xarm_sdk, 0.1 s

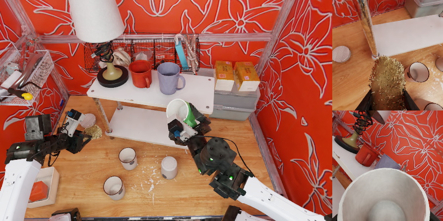R 257 -106 413, 93 34 14, 18 -76 62, 74. L 284 265 245, 64 -38 -66, -48 -88 5, 39. Camera -126 -55 882, 64 0 -76, -1 -100 -1
right.set_servo_cartesian([257.3, -105.7, 413.2, 77.0, -50.3, 120.2])
right.set_gripper_position(667)
left.set_servo_cartesian([284.0, 265.2, 245.4, 175.9, -48.3, -25.4])
left.set_gripper_position(350)

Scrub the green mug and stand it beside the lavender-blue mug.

right.set_servo_cartesian([269.8, -108.4, 414.3, 83.7, -52.3, 118.0])
right.set_gripper_position(571)
left.set_servo_cartesian([299.8, 259.9, 251.9, 173.1, -57.1, -28.1])
left.set_gripper_position(259)
